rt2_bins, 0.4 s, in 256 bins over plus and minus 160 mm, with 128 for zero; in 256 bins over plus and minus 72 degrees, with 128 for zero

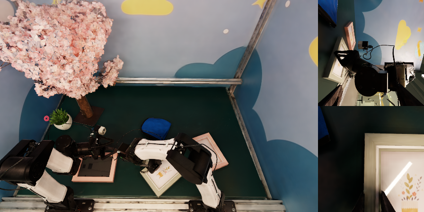R 207 -64 25, 29 -37 -88, -77 -64 2, 24. L 220 133 156, 12 -99 0, 2 0 100, 84. Camera -130 -75 868, 64 0 -77, 1 -100 0

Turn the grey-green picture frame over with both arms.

0 128 128 167 128 128 128 255 128 128 128 128 128 128 24
